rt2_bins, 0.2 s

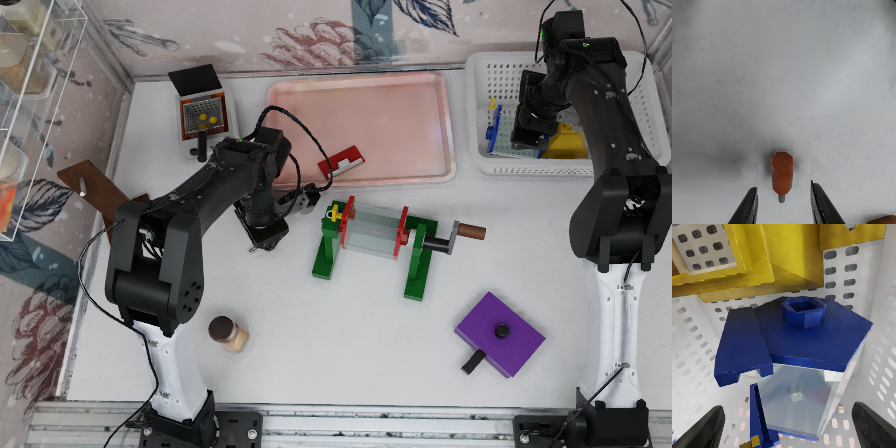R 548 -267 89, 24 13 -96, -95 22 -21, 90. L 344 222 30, -12 10 -99, -85 -53 5, 35. Camera -11 7 905, 40 8 -91, 2 -100 -8

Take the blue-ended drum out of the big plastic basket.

0 129 128 128 128 128 128 9 129 128 132 128 129 128 157
